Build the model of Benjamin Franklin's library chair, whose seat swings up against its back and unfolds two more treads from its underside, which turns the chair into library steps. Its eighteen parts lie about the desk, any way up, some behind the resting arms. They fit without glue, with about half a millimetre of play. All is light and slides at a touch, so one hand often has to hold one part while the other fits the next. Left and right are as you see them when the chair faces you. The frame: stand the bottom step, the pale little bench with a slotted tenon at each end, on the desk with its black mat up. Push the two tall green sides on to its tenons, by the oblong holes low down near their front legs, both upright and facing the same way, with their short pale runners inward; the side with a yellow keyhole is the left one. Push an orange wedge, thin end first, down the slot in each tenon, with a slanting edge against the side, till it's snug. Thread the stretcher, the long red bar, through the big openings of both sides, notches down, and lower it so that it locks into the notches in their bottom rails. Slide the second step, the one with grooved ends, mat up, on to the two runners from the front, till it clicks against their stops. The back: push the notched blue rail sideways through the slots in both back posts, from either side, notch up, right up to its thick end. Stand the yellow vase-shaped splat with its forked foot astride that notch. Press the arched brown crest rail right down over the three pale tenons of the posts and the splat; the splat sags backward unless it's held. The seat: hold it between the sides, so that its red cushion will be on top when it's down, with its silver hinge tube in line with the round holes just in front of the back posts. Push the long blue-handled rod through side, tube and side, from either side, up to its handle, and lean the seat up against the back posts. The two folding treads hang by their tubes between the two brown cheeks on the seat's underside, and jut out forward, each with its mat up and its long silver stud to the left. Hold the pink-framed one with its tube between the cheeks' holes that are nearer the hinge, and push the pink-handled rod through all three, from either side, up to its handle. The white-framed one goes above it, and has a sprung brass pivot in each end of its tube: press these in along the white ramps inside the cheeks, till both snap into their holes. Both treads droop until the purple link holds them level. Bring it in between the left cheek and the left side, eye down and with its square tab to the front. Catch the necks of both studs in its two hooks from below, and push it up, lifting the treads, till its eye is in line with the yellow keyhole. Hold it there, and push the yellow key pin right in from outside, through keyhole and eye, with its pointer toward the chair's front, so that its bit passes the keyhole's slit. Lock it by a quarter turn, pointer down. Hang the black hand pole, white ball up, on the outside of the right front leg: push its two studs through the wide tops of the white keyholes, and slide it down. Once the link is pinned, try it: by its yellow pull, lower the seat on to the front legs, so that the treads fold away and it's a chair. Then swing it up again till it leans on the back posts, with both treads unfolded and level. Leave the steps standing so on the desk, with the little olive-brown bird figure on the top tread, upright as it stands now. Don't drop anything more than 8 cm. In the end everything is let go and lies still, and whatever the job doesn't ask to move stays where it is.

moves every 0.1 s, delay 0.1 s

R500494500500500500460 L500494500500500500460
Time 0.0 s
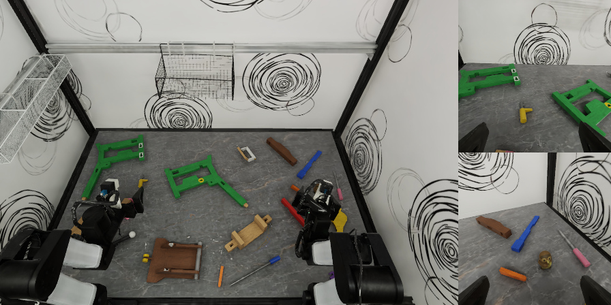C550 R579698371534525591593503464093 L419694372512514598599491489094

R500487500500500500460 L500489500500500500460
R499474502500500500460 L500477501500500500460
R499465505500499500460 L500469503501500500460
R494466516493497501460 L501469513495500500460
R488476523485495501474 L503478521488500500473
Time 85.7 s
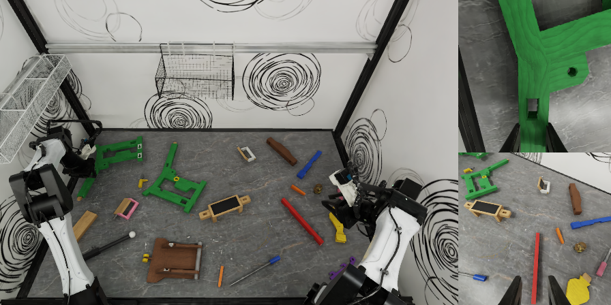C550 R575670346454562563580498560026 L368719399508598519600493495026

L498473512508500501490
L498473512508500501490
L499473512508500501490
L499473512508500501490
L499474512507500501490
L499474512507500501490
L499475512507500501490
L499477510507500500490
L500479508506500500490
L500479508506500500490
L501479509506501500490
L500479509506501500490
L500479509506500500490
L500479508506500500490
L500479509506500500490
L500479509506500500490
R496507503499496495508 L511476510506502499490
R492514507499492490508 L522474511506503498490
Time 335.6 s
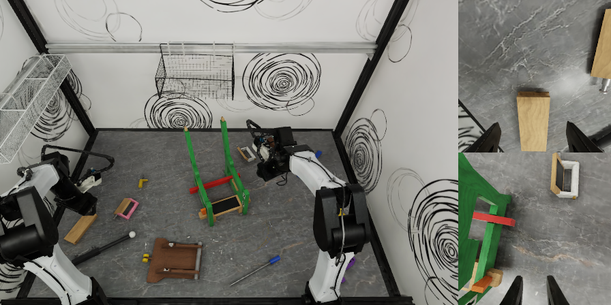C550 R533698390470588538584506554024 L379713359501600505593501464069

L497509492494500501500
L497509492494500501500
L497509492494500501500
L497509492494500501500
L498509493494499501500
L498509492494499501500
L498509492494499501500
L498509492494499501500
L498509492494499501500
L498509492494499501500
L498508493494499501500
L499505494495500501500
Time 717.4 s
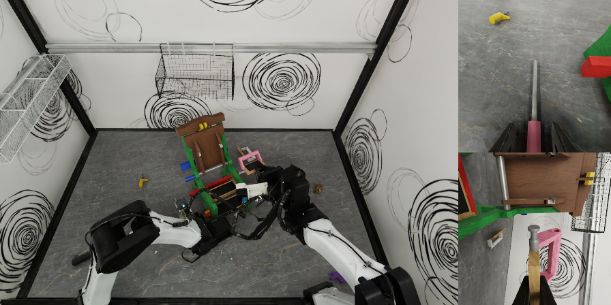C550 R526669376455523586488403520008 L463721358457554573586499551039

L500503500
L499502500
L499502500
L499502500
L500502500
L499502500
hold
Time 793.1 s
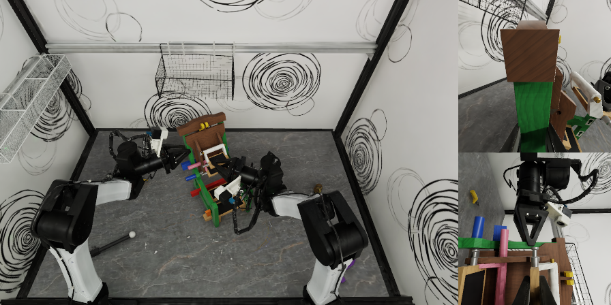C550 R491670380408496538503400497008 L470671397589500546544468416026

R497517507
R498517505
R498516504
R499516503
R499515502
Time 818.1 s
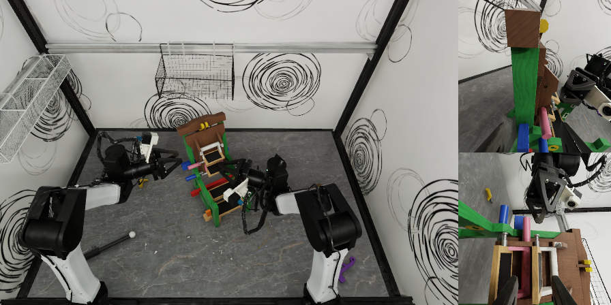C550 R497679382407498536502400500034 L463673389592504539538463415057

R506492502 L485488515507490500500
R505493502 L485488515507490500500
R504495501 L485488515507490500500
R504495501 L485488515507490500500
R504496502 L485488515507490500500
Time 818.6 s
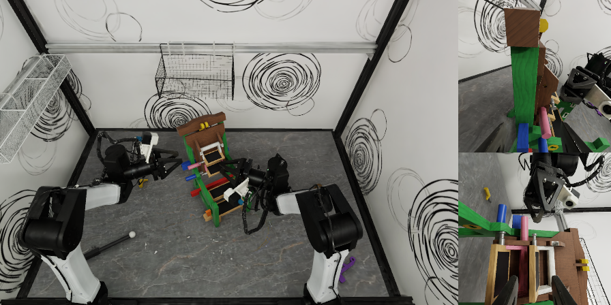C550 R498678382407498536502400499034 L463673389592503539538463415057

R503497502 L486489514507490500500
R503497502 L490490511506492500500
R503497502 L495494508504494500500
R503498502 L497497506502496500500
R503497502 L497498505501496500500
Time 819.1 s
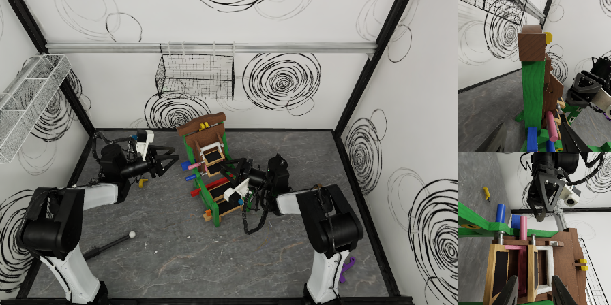C550 R498678382407498536502400499034 L460671392590501544542467415057

R503498502 L497499505501496500500
R503498502 L497499505501496500500
R503497502 L497499505501497500500
R503498502 L498499504501497500500
R503498502 L498499504500497500500
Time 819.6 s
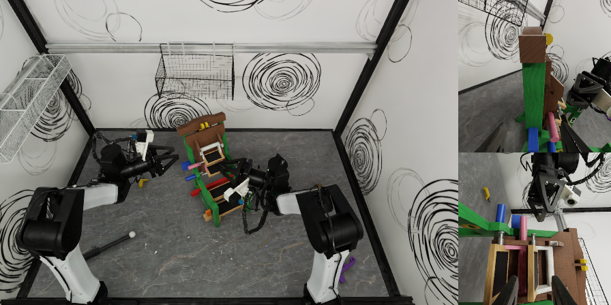C550 R498678382407497536502400499034 L460670392589501545543468415057

R503497502 L498500504500497500500
R503498502 L498499504500497500500
R503498502 L498499504500497500500
R503498502 L497500504500497500500
R503497502 L498500504500497500500
R503498502 L498500504500497500500
R502495502 L496500503500497500500
R500492502 L494500502500497500500
R499491502 L493500502500497500500
R498490502 L492500501500497500500
R498491502 L492500500
R497489501 L493501499
R497488502 L493500499
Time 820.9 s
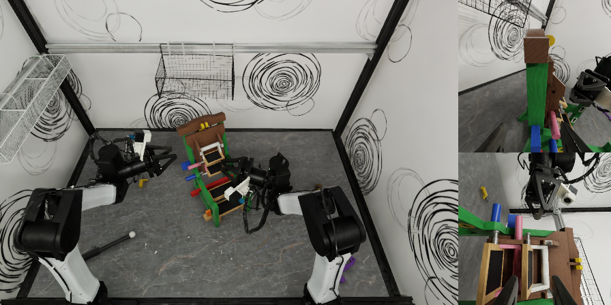C550 R498675382407497536502400498034 L458670392589501546544468416057

R497487502 L494501498
R497487502 L494501498
R498486502 L495501498
R498485502 L495500498
R498485502 L495500498
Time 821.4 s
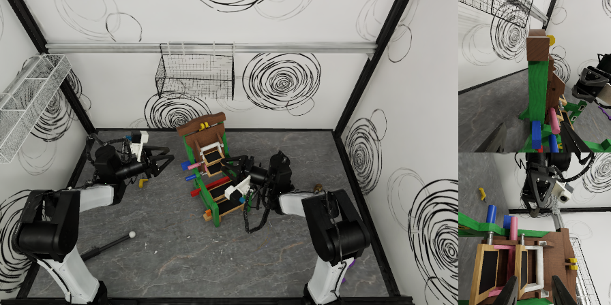C550 R499673381407497536502400499034 L456670391588501547544468417057

R498485502 L496500498
R498485502 L496501499
R498488503 L497501499
R498488503 L498501500
R498489503 L498501500
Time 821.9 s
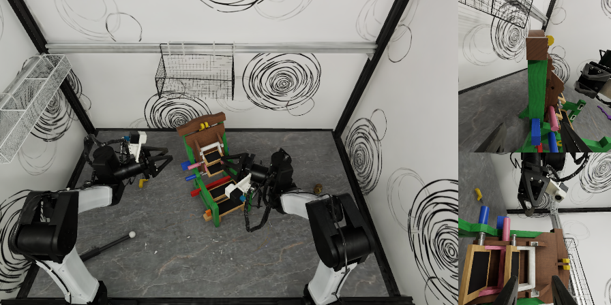C550 R499669380407497536502400499034 L455670390588501547544468416057

R498490503
R498490503
R498491504
R498492504
R498492504
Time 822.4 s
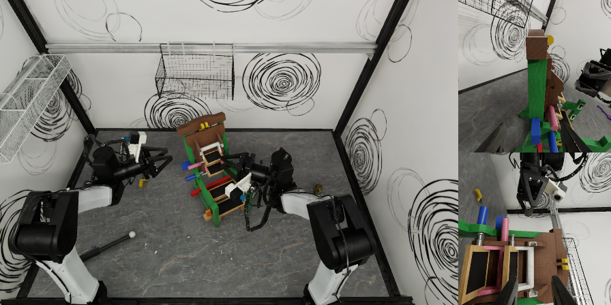C550 R499669380407498536502400499034 L455670390588501547544468416057

R498492504
R498492504
R499493503
R499495502
R499495502
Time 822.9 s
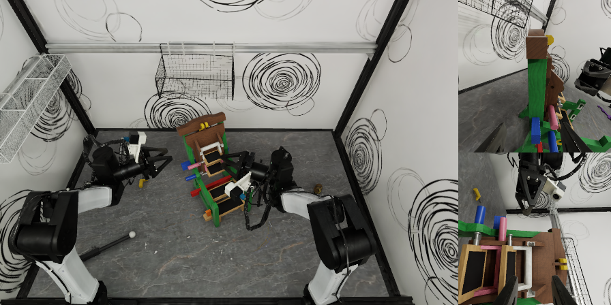C550 R499668381407498536502400499034 L455670390588501547544468416057

R499495502
R499495502
R499496502
R499497501
hold
hold
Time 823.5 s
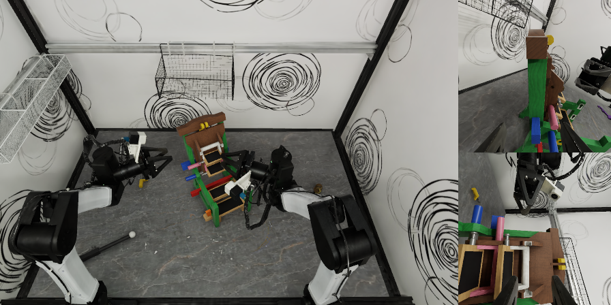C550 R499667381407497536503400499034 L455670390588501547545468416057

R502497498
R508492493
R512490491
R510495492
R505506495
R501515496496498499500
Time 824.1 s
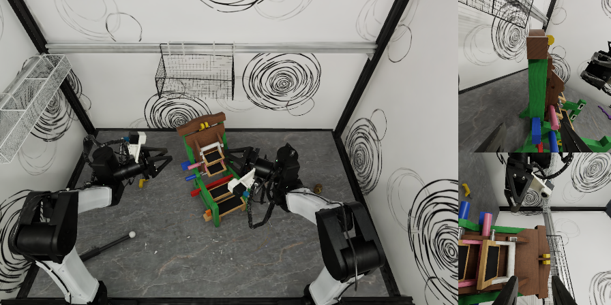C550 R501660380408494538504400494034 L455670390588501547545468417057

R500516497495498499500
R500516497496498499500
R501515498496499499500
R501515498496499498500
R501515498496499498500
R501515498496499499500
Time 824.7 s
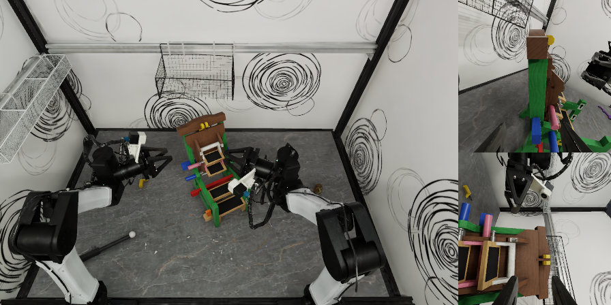C550 R501660380407495538504400496034 L455670390588501547545468417057

R500514498497499499500
R501513498
R500513498
R500513498
R501513498
R500513498
R500513498
R501513498
R500513498
R500513498
R501513498
R500513498
R500513498
R500513498
R500513498
R501513498
R500512498
R500509499
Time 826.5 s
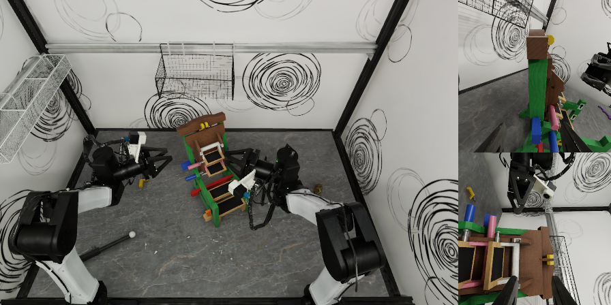C550 R501662379407496537503400497034 L455670390588501547545468417057

R500507500 L496500498
R500507500 L488500494
R500507500 L485500492
R500507501 L490498493
R500507501 L498498494
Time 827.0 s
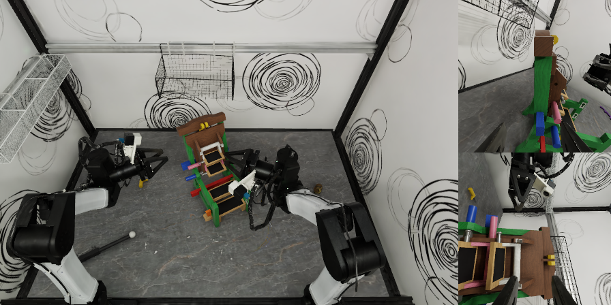C550 R501662379407496537503400498034 L451671390587501550547467418057

R500506501 L503499495501503500500
R500506501 L503499496
R500505501 L503499496
R500505501 L503499496
R500505501 L503499496
R500505501 L503498496
R500505501 L503498497
R500505501 L503498497
R501504500 L503498497
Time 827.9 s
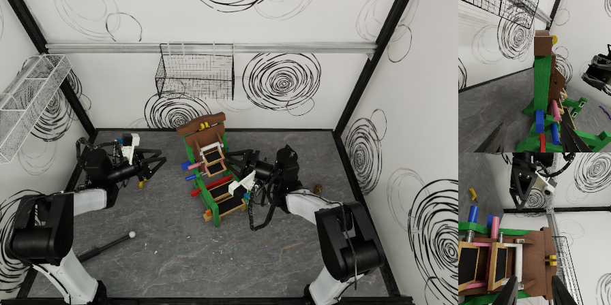C550 R501663379407497537503400498034 L450671389587501550547467418057

L503498497
L503498497
L503498497
L502498498
L502499499
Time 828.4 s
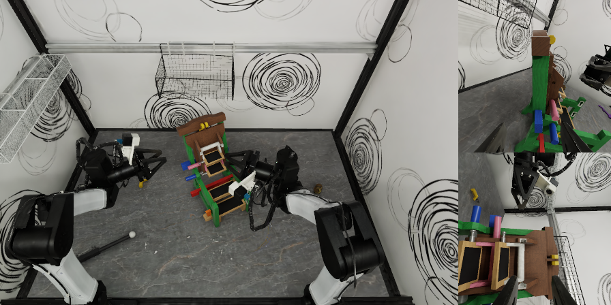C550 R502664379407497537503400499034 L450670389587501548546468417057

L502499499
hold
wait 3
R507503506495503500500 L511496494496500499474
R514506512490507501500 L520493489493500499474
R527512520481513502500 L533491479486499498486
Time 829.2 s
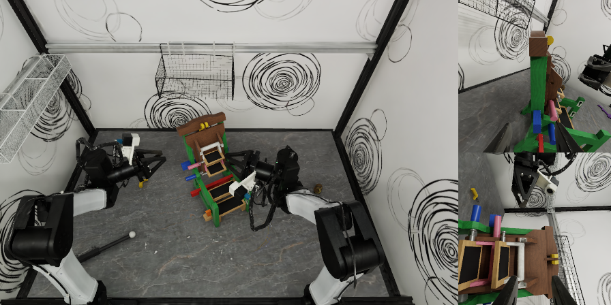C550 R503664380407497538503400499034 L452669388588500547545468417039

R536517525473517503500 L540494473480497497500
R548522529465523505500 L543502462472494498500
R556525529460527507500 L543509454467491499500
R562525524459530510500 L536519446464489502500
R564525520459532511500 L529528442462487504500
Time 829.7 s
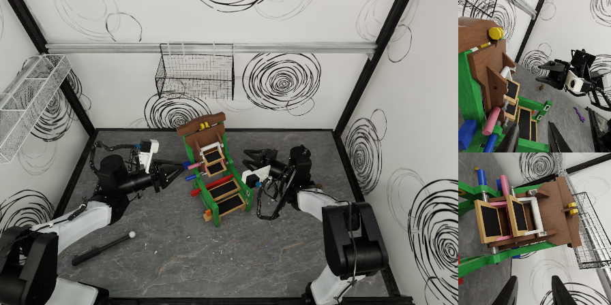C550 R520672389419510558511406531034 L472662369590506543541453422032

R565527513459533513500 L523542443461485508500
R566530507459534514500 L522552445460484512500
R567531500460535515500 L531557454463484517500
R567531494461536516500 L538559463467483520500
R565531486463537517500 L540554471475483522500
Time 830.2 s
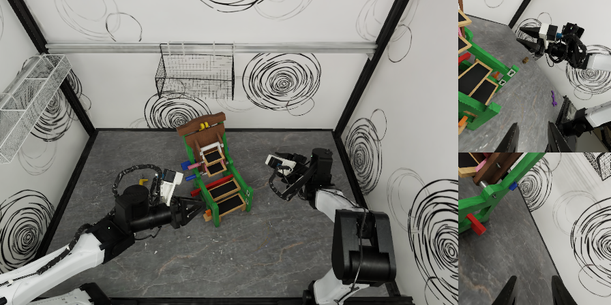C550 R546683394445533577544432559034 L489670340587529539548432444032

R564530481464537517500 L539542477483483520500
R561530473465538517500 L531530481490483517500
R560530468466539517500 L526524483495484514500
R556527461468540517500 L518519486498485512500
R554525456469540517500 L514516488500487510500
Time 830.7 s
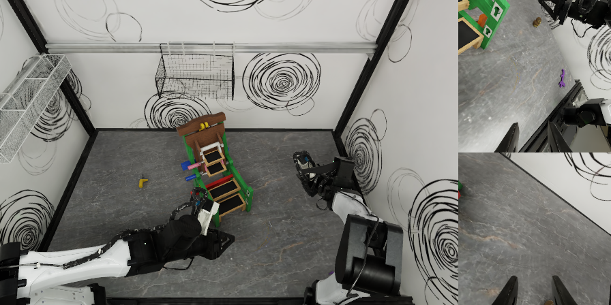C550 R571695386474558577581470550034 L507683323576554536565436459032

R550524450470541517500 L509513494500488508500
R546524445470541517500 L506511497501490507500
R541522440471542517500 L502508503501491505500
R536519436471543516500 L499507506501492504500
R531515431472543515500 L498505508500493504500
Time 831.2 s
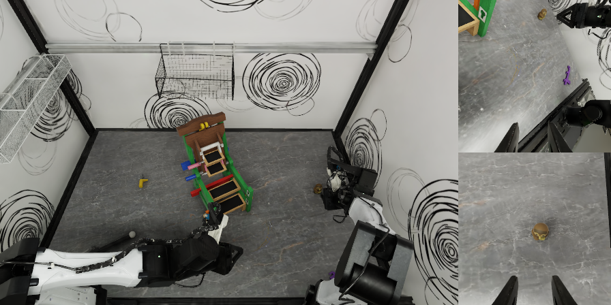C550 R591704369496580560600500507034 L511686317571558540571440462032

R526513428472543514500 L499505507500495504500
R520509425473544514500 L500505507500495504500
R515507423472544513500 L500506506500496503500
R508503424473542512500 L500506506500496503500
R502501425474540511500 L500506506500496503500
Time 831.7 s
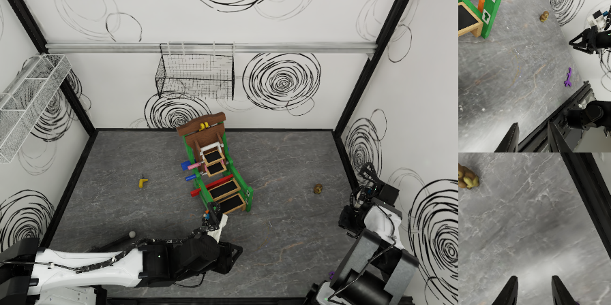C550 R602709344506595530587510451034 L511686317570558542571440464032

R497497432476536509500 L500506506500496503500
R494494437478533508500 L500506506500496503500
R492499450482525506500 L500506506500496503500
R492505459485520505500 L500505505500497503500
R492510473490512503500 L499502504500497502500
